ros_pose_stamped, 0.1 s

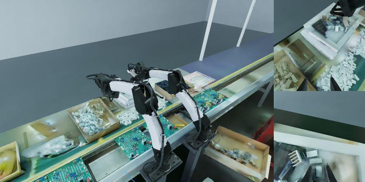R 661 -84 123, 73 15 -66, 23 -97 3, 21. L 503 162 193, 54 -51 -67, -69 -73 0, 36. Camera -310 550 824, 67 -48 -56, -58 -82 0
right_pose: {position: {x: 0.6611, y: -0.0842, z: 0.1230}, orientation: {x: -0.904, y: -0.114, z: -0.410, w: 0.034}}
right_gripper: {position: 0.0210}
left_pose: {position: {x: 0.5031, y: 0.1619, z: 0.1928}, orientation: {x: 0.850, y: -0.338, z: 0.375, w: 0.151}}
left_gripper: {position: 0.0362}

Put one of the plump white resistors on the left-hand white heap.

right_pose: {position: {x: 0.6638, y: -0.0835, z: 0.1179}, orientation: {x: -0.905, y: -0.111, z: -0.410, w: 0.031}}
right_gripper: {position: 0.0198}
left_pose: {position: {x: 0.5031, y: 0.1616, z: 0.1930}, orientation: {x: 0.850, y: -0.338, z: 0.375, w: 0.151}}
left_gripper: {position: 0.0352}
